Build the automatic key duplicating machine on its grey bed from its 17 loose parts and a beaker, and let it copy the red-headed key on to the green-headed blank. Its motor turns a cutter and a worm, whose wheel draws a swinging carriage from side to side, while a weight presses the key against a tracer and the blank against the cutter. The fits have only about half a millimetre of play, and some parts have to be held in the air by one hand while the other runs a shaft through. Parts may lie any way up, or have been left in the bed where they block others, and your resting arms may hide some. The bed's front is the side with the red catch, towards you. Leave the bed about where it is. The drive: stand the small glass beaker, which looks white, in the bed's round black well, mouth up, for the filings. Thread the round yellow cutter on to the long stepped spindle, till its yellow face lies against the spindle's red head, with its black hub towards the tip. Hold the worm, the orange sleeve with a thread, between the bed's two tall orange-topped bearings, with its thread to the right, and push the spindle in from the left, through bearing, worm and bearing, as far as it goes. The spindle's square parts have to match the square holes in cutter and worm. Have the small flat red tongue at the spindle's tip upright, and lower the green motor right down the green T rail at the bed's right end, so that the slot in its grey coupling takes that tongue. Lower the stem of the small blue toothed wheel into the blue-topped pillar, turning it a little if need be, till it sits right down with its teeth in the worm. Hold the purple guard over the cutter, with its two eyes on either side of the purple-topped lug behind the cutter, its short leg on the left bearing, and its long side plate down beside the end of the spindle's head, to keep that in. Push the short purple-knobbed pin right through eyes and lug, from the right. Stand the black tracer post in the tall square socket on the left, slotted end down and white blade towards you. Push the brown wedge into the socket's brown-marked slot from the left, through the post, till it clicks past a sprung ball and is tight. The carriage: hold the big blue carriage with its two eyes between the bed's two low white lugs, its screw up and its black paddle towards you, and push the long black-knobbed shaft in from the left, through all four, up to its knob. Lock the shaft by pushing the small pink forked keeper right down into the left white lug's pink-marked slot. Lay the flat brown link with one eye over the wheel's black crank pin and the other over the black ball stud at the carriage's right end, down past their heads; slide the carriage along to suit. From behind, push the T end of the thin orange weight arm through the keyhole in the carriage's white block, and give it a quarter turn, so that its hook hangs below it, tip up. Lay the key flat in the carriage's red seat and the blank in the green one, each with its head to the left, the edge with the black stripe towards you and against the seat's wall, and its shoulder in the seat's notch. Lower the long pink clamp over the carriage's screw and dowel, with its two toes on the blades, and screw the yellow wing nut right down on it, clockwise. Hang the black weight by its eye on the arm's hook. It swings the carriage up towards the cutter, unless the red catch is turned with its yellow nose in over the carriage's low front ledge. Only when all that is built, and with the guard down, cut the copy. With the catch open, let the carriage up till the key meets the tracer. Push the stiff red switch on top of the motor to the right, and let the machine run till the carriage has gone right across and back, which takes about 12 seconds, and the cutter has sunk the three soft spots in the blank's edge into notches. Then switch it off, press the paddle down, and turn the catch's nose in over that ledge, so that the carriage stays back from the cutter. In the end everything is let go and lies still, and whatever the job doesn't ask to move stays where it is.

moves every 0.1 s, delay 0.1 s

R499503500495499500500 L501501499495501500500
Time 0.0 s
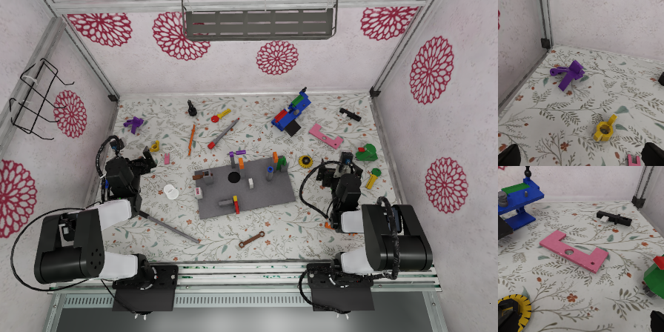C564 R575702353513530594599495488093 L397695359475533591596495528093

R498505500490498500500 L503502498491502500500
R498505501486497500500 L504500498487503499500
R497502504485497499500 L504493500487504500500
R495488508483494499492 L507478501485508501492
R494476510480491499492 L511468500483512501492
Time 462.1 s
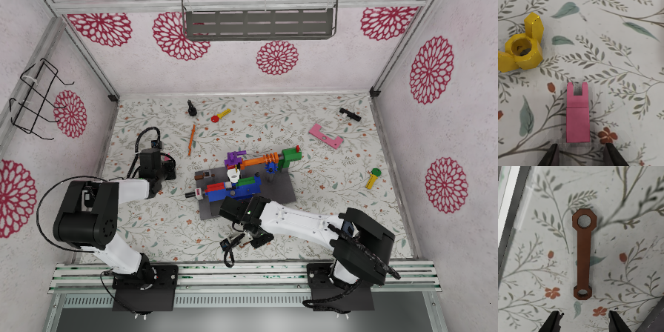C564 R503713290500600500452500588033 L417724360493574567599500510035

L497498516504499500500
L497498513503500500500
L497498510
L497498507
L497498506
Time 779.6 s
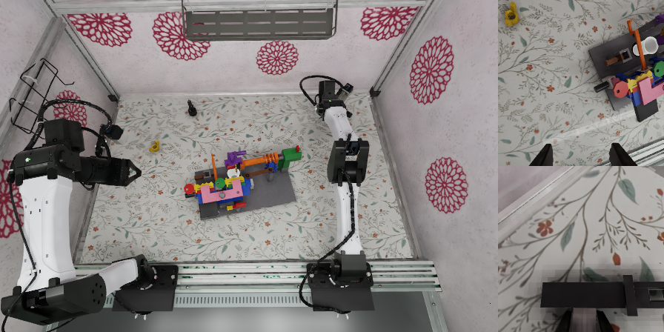C564 R591724424549570551571501430015 L418661322529589536595478479044

R499490496497500500490
R500483498499500500490
R500478500501500500490
R500485499
R500487498
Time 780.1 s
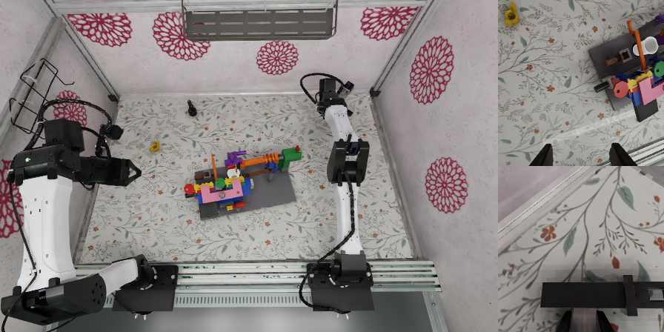C564 R591721425549570551571501430015 L418661322529589536595478479044

R500486499
R500487500
R500487500
R500487500
R500489500
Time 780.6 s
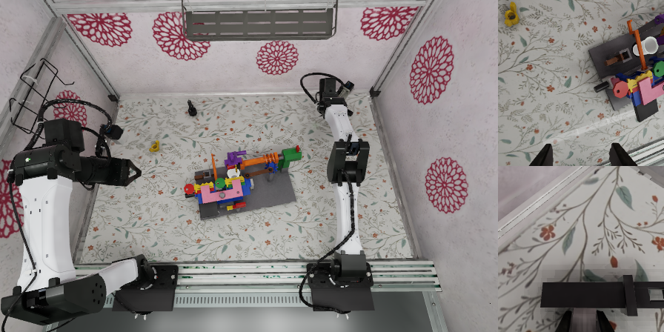C564 R591721424549570551571501430015 L418661322529589536595478479044

R500489500
R500489501
R500488501
R500488502
R500488502
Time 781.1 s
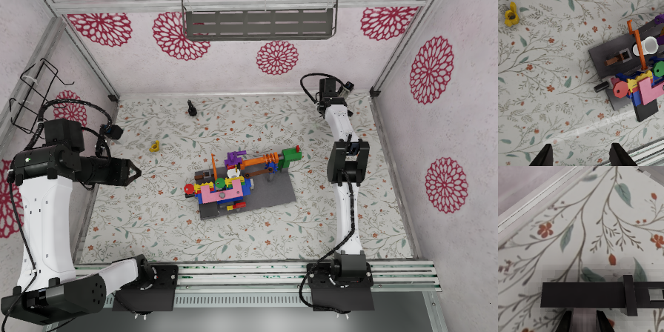C564 R591721424550571550571500430015 L418661322529589536595478479044

R500489502
R500492501
R500496501
hold
R500504500
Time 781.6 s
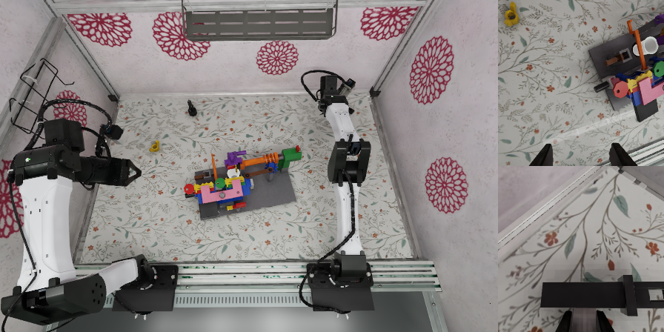C564 R591717424549570552571502430015 L418661322529589536595478479044

R500504500
R500504500
R500504500
R500504500
R500504500
R500504500
R500504499
R500505499
R500505499
R500505499
R500505499 L502500503503504502500
R500505499 L504500507506508503500
R500505499 L507500512510513505500
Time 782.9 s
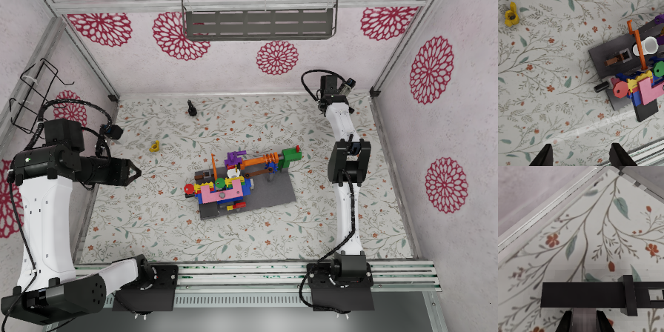C564 R591717425549570552571502430015 L418661323529589536595478478044

R500505499 L510501514513518507500
R500505499 L512500515515521508500
R500505499 L513499516516523509500
R500505499 L515498517517523509500
R500505499 L517499517518523509500
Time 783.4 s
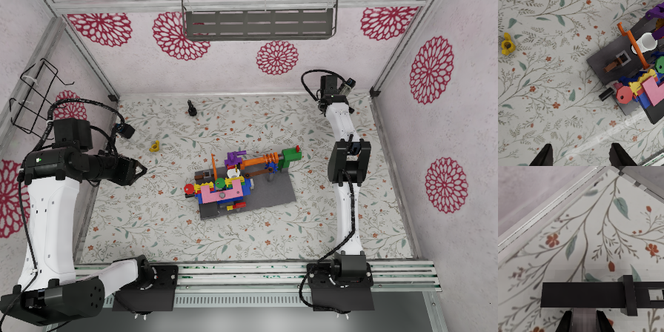C564 R591717425549570552571502430015 L422662327530586541590489457044

R500505499 L517499516518523509500
R500504499 L517497516519523509500
R500503499 L517496516519523509495
R500503500 L519496516519523509495
L520495515519523509500
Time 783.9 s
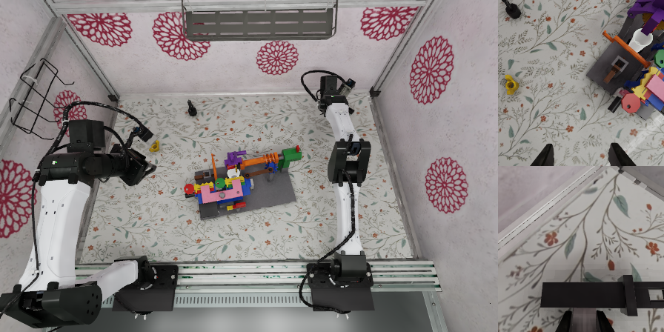C564 R591718424549570552571502430015 L428664331533582546575507434041

L520495515520523509500
R486494502502499507490 L520494514520522508500
R472487502504498514490 L520494513520522508500
R473486502504498514490 L516492511517517506500
R463479501505498517490 L516492510516516505500
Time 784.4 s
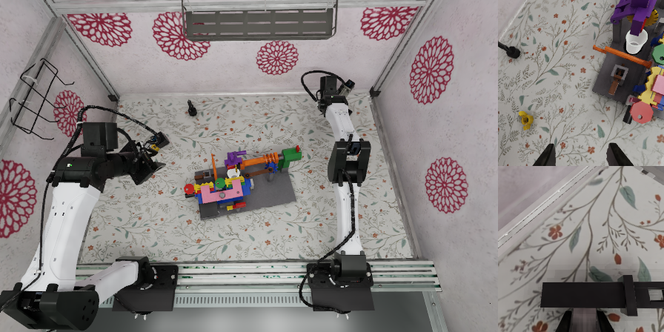C564 R588719424545572552571506430015 L435665335537577551555526420040

R456470501506497519490 L517492509517516505500
R459466500506498518490 L517492507515515505500
R456460498506498520490 L518492507516516505494
R455457496506498522490 L519491508517516505494
R461460495505498520490 L517493507515515504500
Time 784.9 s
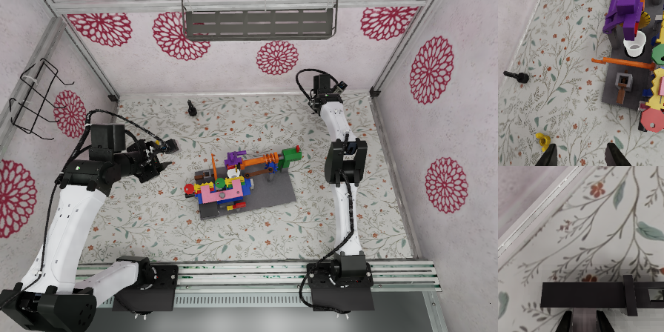C564 R575718425528579555570523433015 L440665337541573555538540417036

R458461492504498520490 L518492507516515505500
R455462491503498521490 L519490508517516505500
R458465490502498520490 L519491506516515504500
R455463488502498521490 L518491506517515504500
R454462485501498522490 L520490505517515504500
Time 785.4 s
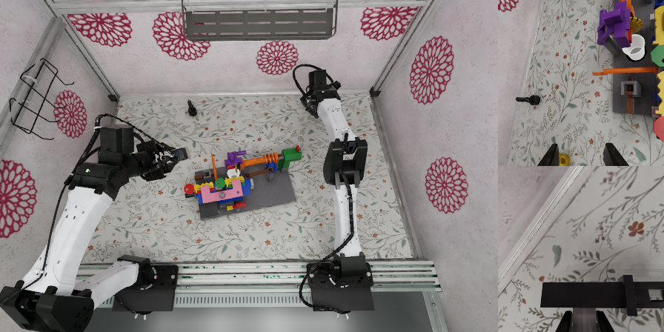C564 R560713422508582557564540434015 L445665338545569557521553418035

R459463486501498520490 L519489504516515504500
R457460485501498520490 L520488504517515504500
R456460483500498521490 L520489504518515504500
R459462483499498520490 L519490503517514504500
R458460481498498520490 L520489503518514504500
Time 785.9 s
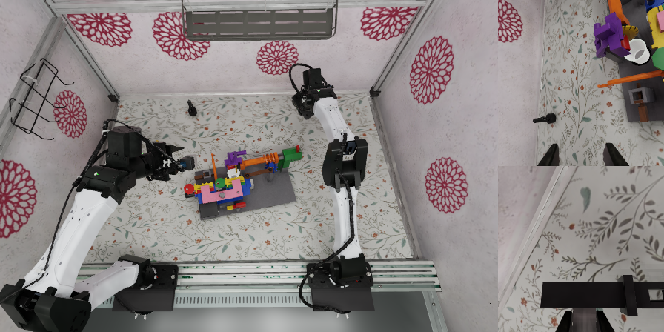C564 R546708417488583555555551434015 L451665339550564558504565424035

R457460478497498521490 L521488503519515504500
R461462477497498519490 L519488503518514503500
R460461474496498520490 L520488502518514503500
R459459473495497521490 L521487502519514503500
R462460474495497520490 L521487500518514503500
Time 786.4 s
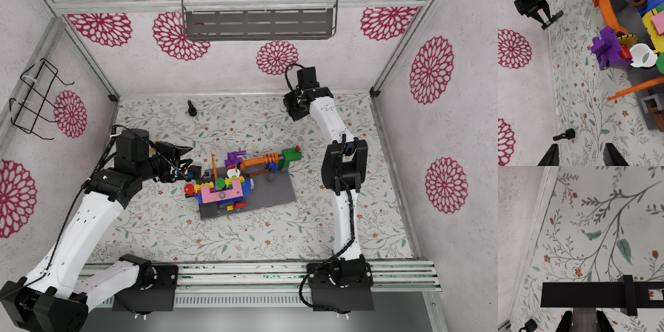C564 R533702411470581550543558431015 L457665339555559559488576436035

R461459472495497520490 L520487500519514503500
R461460468493497520490 L521486500519514503500
R463461469493497519490 L520486499518513503500
R463459468493496519490 L521486499519513503500
R463459465492496520490 L521486499520513503500
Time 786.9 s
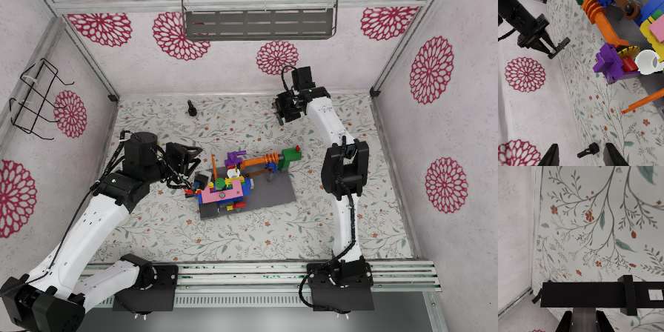C564 R521696403452577542532560426015 L463664338561553559474583451035

R467461466492496518490 L519487498519512502500
R467459464491496519490 L520486498520512502500
R466458463490496519490 L521485498521512502500
R469460464490496518490 L520484498520511502500
R469459461489495518490 L520484498520511502500
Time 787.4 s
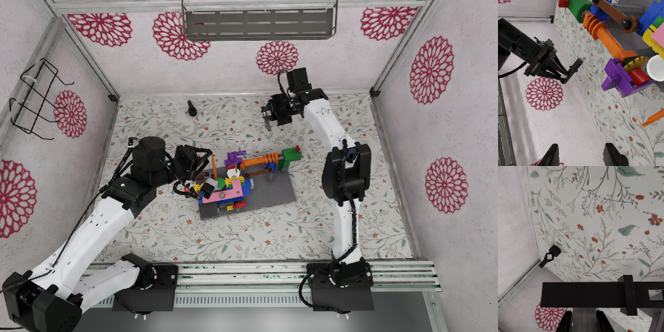C564 R510689393437571532523556420015 L470664337566547558463588470035

R470459458488494518490 L520484498521511502500
R473461460489495517490 L519486498520510501500
R474459457488494517490 L520489497519509501500
R473458455486494518490 L521490498518509501500
R476459459488494516490 L519490499516507500500
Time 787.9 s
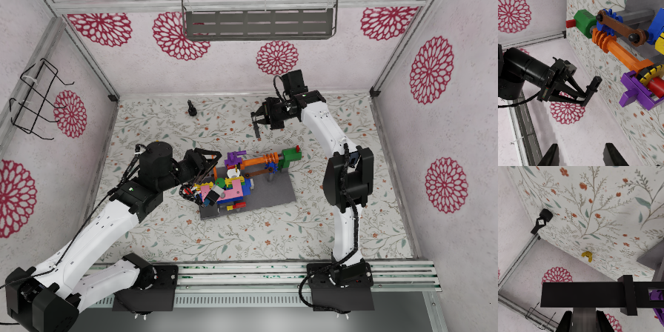C564 R501682381425563520517547413015 L477663334573540556457590491035

R477459456486493516490 L517494502513505500500
R478459454485493517490 L516500503510504500500
R481462456486493515490 L514501503507503500500
R482461454485493515490 L509499504506501500500
R483460456486492514490 L505496504505500499500
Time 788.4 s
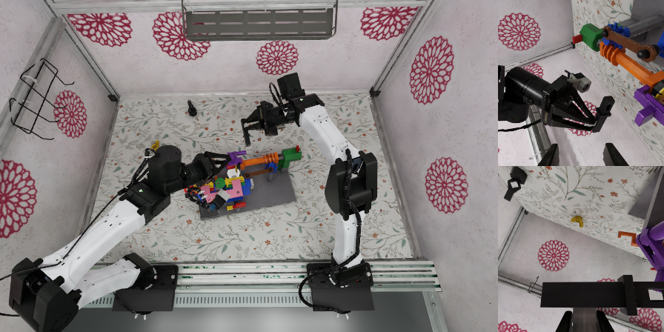C564 R493674369416553506514534407015 L483664333576537553455589502035

R485462457487493514490 L503494504505499499500
R489467465490494511490 L502495504504499499500
R492471468491494510490 L502495504504499499500
R493471473493494509490 L502495504504499499500
R494474473493494508490 L502496504503499499500
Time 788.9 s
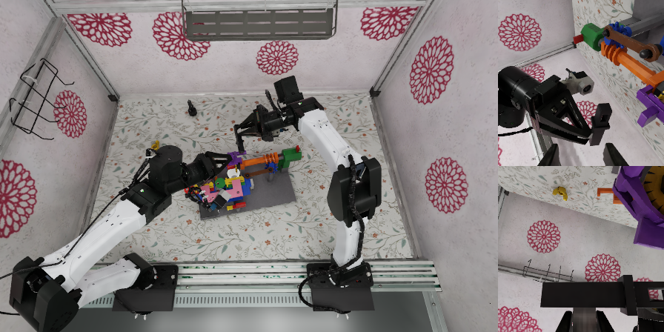C564 R489668360411545496516524404015 L484663333576536553455589504035

R494474473494495507490 L502498503
R495475473494495507490
R497476477495495506490
R497476479496495506490
R497478479496496506490
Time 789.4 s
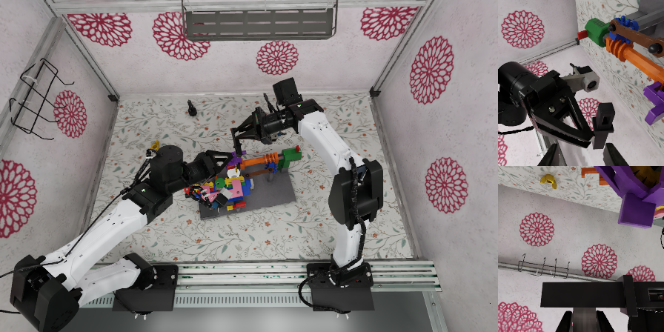C564 R488666356409541492517519403015 L484662334576534555456589506035

R497477477496496506490
R497477477496495506490
R497477481498496505490
R498479484499496505490
R498480485499496504490
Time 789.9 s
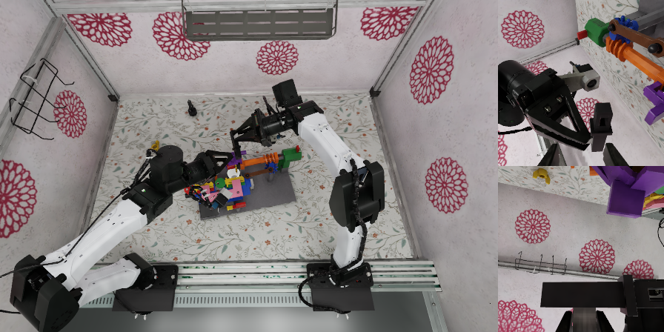C564 R487665353409539490518516403015 L484662334576534555456589506035

R499480485499496504490
R499480486499497504490
R499481488500497504490
R499486491500498503490
R500494495
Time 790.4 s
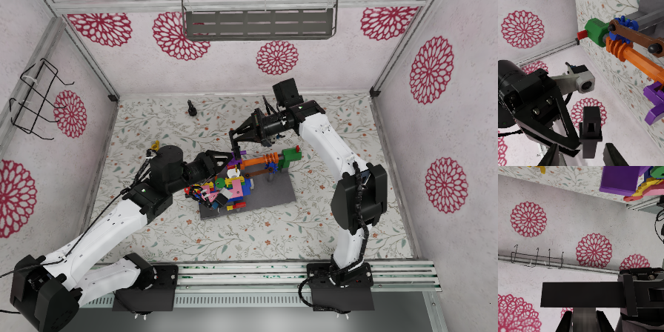C564 R487660350408536487520517403015 L484662334576534555456589506035

hold
R500504501
R500504502
R500504502
R500504502
R500504502
R500504502
R500504502
R500504502
R500504502
R500504502 L507501504501501499500
R500503502 L512503507501501498500
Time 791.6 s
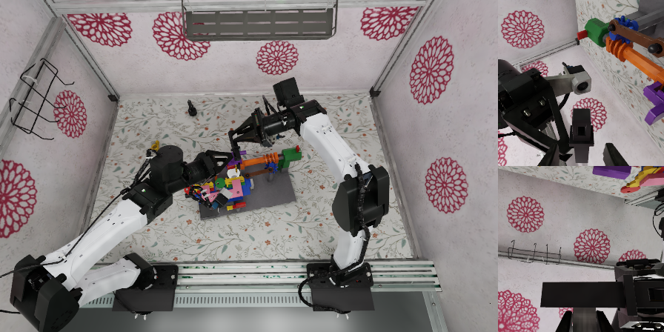C564 R487659349407535486520516403015 L484663334576534555456589506035

R500503502 L513501508
R500503502 L511496508502500497500
R500503502 L510492509503499497500
R499503501 L508491508503499497500
R499502501 L508490509504498497500
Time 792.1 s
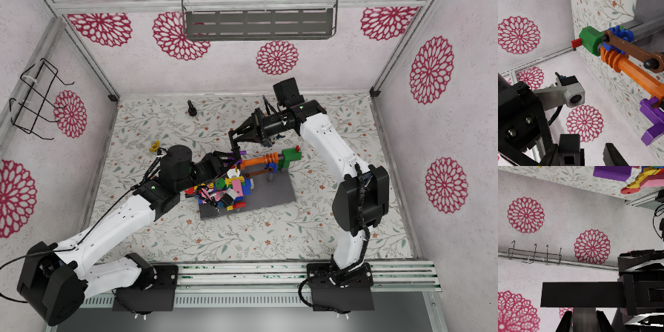C564 R487659349407535487520516403015 L489667336577536552455589505035

L507488510504498497500
L507488510504498497500
L507488510503499497500
L508489510503499498500
L508489510503499498500
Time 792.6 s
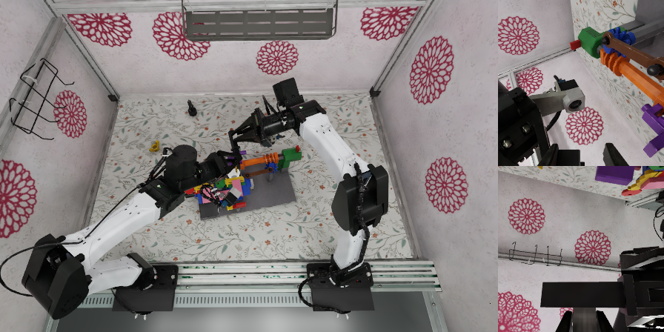C564 R487660350407536487520516403015 L491669337577536553455589505035

L507488508503499498500
L504487507503499497500
L502486506503498497500
L502486506503498497500
L502486506503498498500
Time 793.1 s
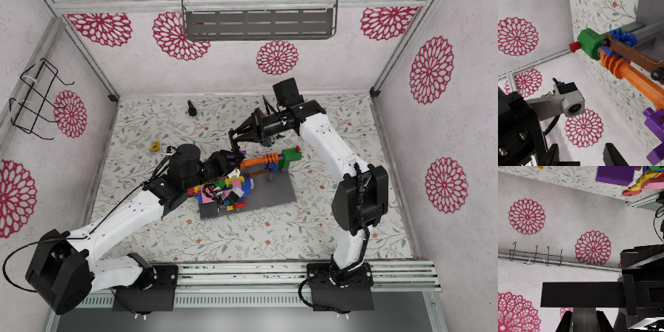C564 R487660350408536487520516403015 L492670338577537552455589504035

L502486506503499498500
L502486506503499498500
L501490504502500498500
L500495502
L500498501
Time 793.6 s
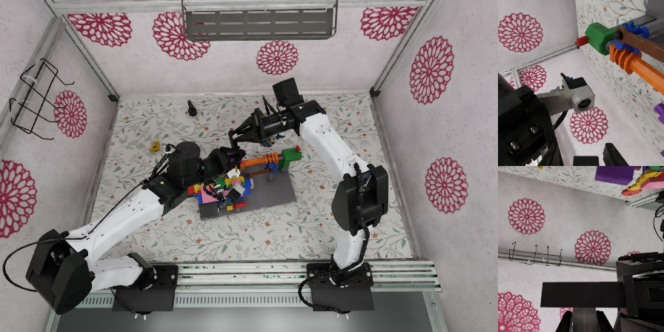C564 R487660349407536487520516403015 L493667339577534554456590506035

hold
hold
L500499500501500500465
L500499500501500500465
L501497500501500499485
L500497500501500499485
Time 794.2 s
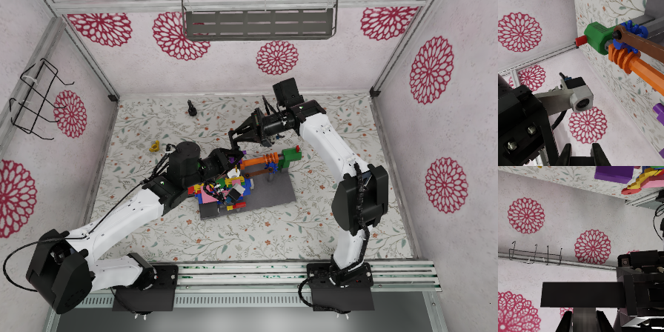C564 R487659349407535486520516403015 L493667339577535554456590505016

L500498500501500499485
L500498500
L500498500
L500498500
L500498500
L500498500
L500498500
L500498500
L500498500
L501498500
L500498500
L500498500
L500498500
L501498500
R500501501 L501498500
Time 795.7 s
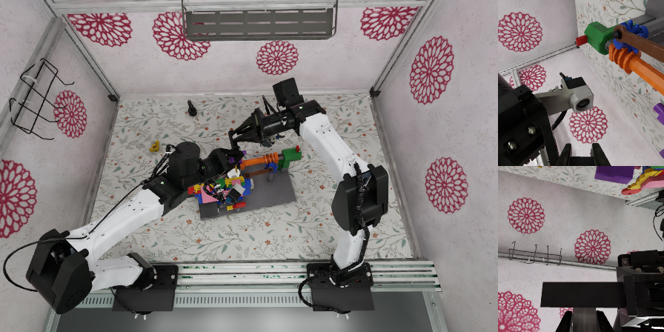C564 R487660349407535487520516403015 L493667339577534554456590506016

R499502501 L500498500
R499502501 L500498500
R499502501 L500498500
R499502501500500500516 L501498500
R499502501500500500516 L500498500
R499502501500500500514
R500503501
R500503500
R500503500
R500503500
R500503500
R500503500
R500503500
R500503500
R500503500
R510501498498499499500
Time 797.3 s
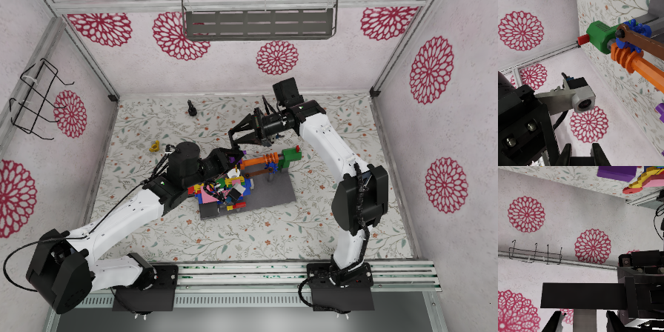C564 R487659350407535487520516403030 L493667339577533554457590506015

R521500496497499498500
R532495498499498498500
R540490502502498498500
R539487504507499499500
R533484503512499500500 L499503500
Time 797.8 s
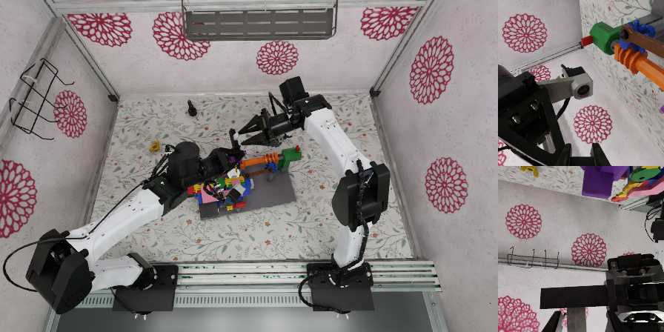C564 R494661350409538485522514403030 L493665339578532554458590508015

R527483502515498500500 L498505500498499502490
R525480504518499499500 L498506500497499502490
R530479505524499497500 L498505501497499502490
R535481504528499495500 L498505500498499502490
R538479500531497494500 L499505500
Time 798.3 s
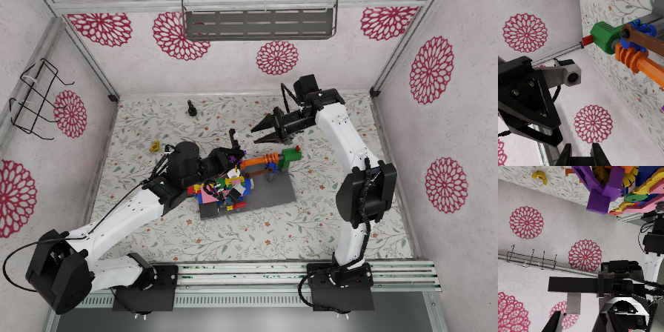C564 R503661351410543488525525406030 L493665339578532554458590508015

R539476495533496493500 L499505500
R538478492533495492500 L498500500492497497490
R537482490532494490500 L498495500485494493490
R537486490531493489500 L499489499481492488490
R537487490531493488500 L500485499479491485490
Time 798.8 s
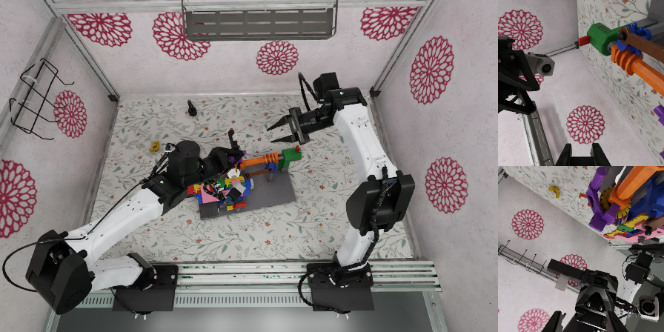C564 R515659350415553498533550420030 L493665339577535554459591499015

R537488489530492488500 L499487498478490484490
R537488489530492487500 L499489499477490484490
R536488488529491486500 L499491499477489484490
R536489487529490485500 L499492500477489483490
R536490486528489485500 L499492500477489483490
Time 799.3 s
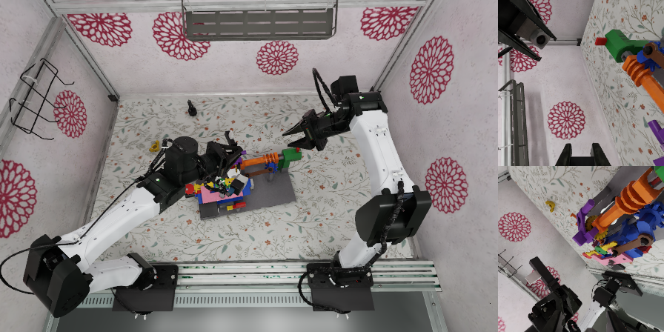C564 R526659347423564508548565441030 L492661339576534555478594472015

R536491486527489484500 L499491499477490483490
R536491485526488483500 L499490499478490483490
R535492484526488483500 L499490499478490482490
R535492483525487482500 L499491499478489482490
R535493483524487482500 L499492499478489483490
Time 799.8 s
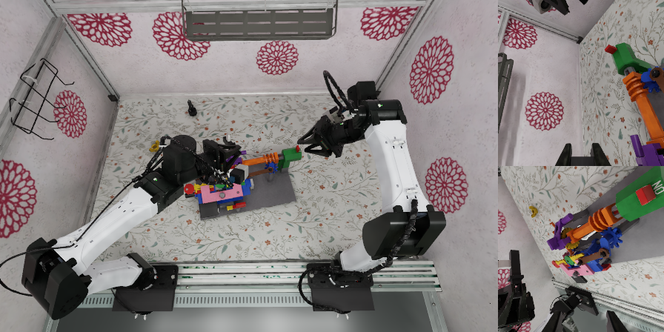C564 R538660342434573516566567466030 L492658339576534556501585447015

R534493483523486481500 L499491500478490483490
R534495482522486480500 L500490499478490482490
R534495481521485480500 L500491499478490482490
R535495481520485479500 L500492499478490482490
R534495480519485479500 L500492499479490482490
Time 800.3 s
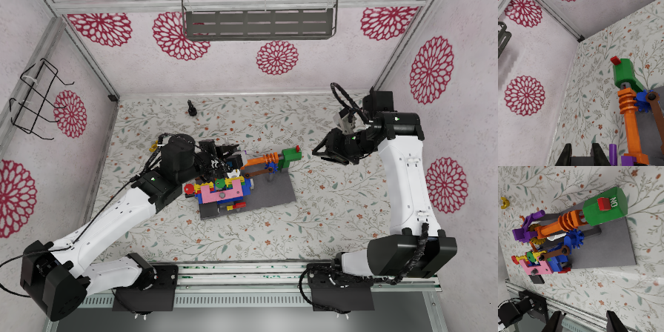C564 R548661336447582523583556492030 L491656339575534557524566429015

R533496480518485478500 L500491499479490482490
R532497479516485479500 L500491498479490482490
R531496480515486479500 L500491498479490482490
R526496482512488483500 L500491498479490482490
R521495485510491486500 L501491498480491482490
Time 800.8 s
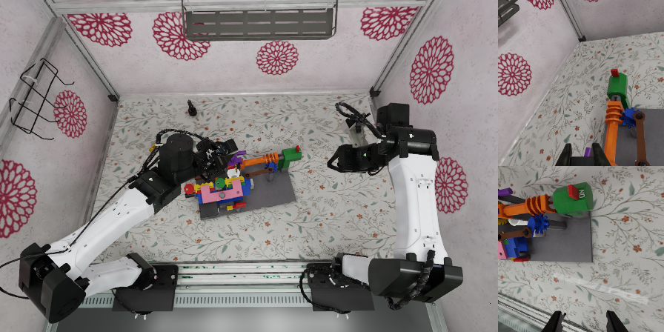C564 R558662329461588529592535516030 L490655339574534558546538420015

R517495488508493489500 L501491498480491482490
R515494490507495491500 L501491498480491482490
R512493492506497494500 L501491498480491482490
R509492495505499496500 L501491498480490482490
R507492496504500497500 L501492498480490481490
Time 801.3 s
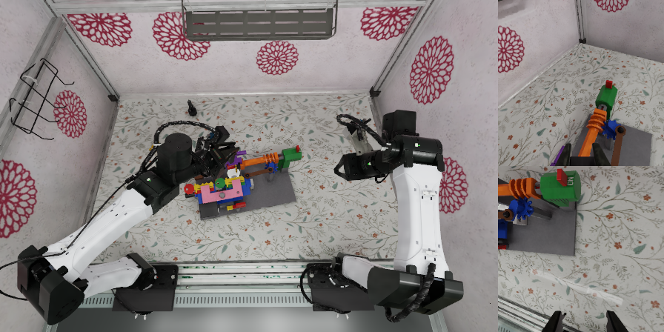C564 R562663326468590530593525525030 L490653339574533559560507421015

R506492497504501498500 L500492498480491481490
R506492497504501498500 L500492499480491481490
R505492497504501498500 L500493499480491482490
R504493497503501498500 L500493499480491482490
R503495498 L500493499480491482490
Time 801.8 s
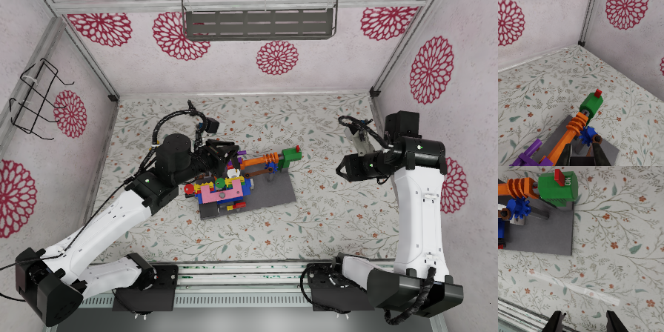C564 R564662325469589532594523526030 L490652338573533560568474431015

R502497500 L500492499481490482490
R501498501 L500492499481490481490
R500498501 L500492499481491481490
R500498501 L500492499481491481490
R500498502 L500493499481491482490
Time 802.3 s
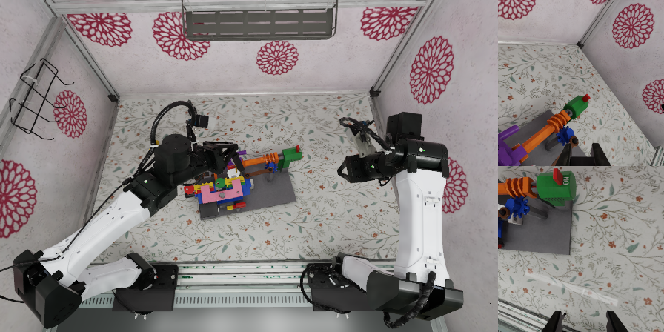C564 R564662325470590533594522525030 L489651338573532561566444450015

R500498502 L500494499481491482490
R500498502 L500494499481491482490
L500494499481491481490
L500495499481491481490
L500495498481491481490
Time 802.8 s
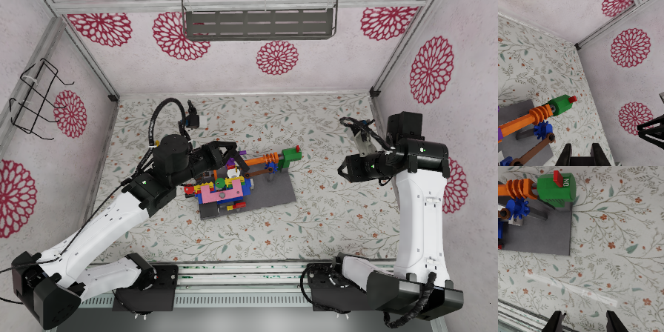C564 R564661325470589534594522526030 L488650338572532562556421475015

L501496498481491481490
L501497498481492481490
L501499499480492481490
L500500499480492481490
L500501499481491481490
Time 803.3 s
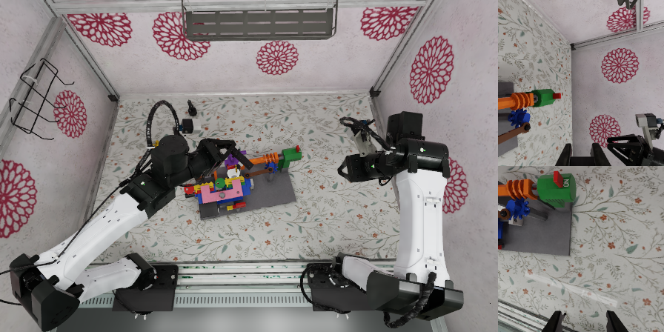C564 R564661325470589534594522526030 L488649338572531563538408501015

L499501499481491481490
L499503499481491481490
L500506499481492481490
L501509499483493483490
L501509499485494485490
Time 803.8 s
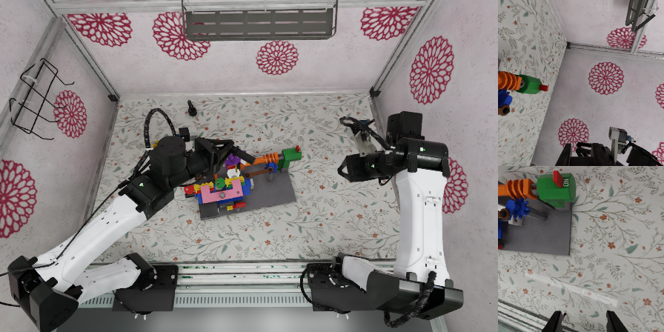C564 R564661325470589533594522525030 L487648338571530564515405527015

L501509499490495489490
L501509498494497492490
L501510498496498494490
L501509498498499496490
L502506499
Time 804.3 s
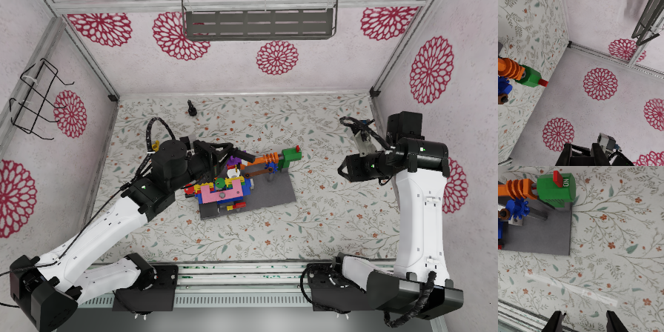C564 R564661325470589533594522525030 L487652338570531564503409540015

L502503499
L502502499
L502503499
L502503499
L502503499
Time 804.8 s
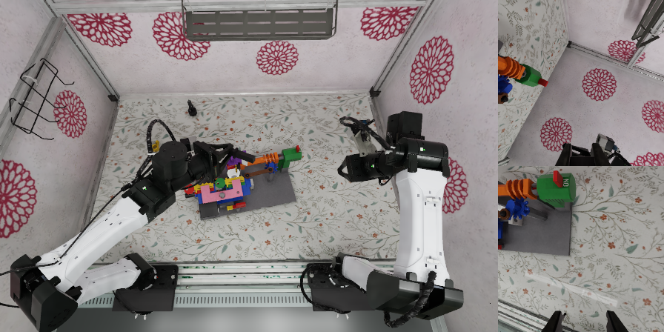C564 R564661325470589533594522525030 L487653337570530564501409541015

hold
hold
hold
hold
hold
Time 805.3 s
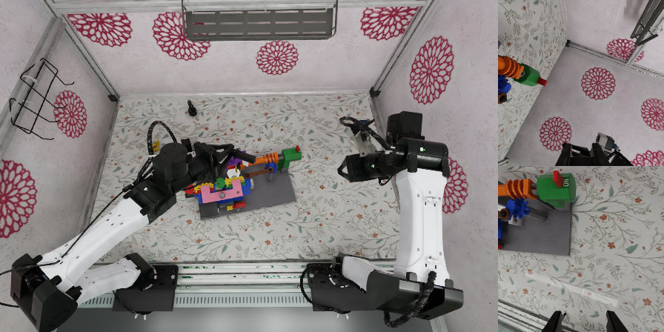C564 R564661325470589533594522525030 L487653337571529564501408540015

R496495513508501500500
R492490527515502499500
R484488535522502500500
R477489536526501501500
R472490532527501503500
